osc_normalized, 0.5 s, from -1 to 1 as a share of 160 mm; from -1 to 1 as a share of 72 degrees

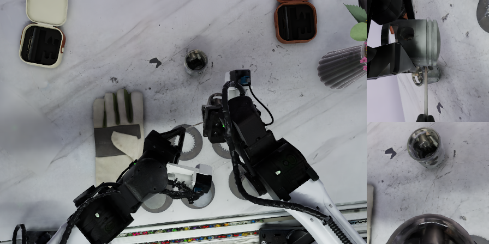R 337 -81 153, 49 27 -83, 8 -96 -27, 59. L 283 5 180, 63 -53 -57, -59 16 -79, 2. Camera 274 12 865, 5 -2 -100, -1 -100 2

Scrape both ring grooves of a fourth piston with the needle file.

[0.000, 0.004, -0.006, 0.000, 0.000, 0.000, 0.60, -0.003, -0.004, 0.005, 0.000, 0.000, 0.000, 1.00]
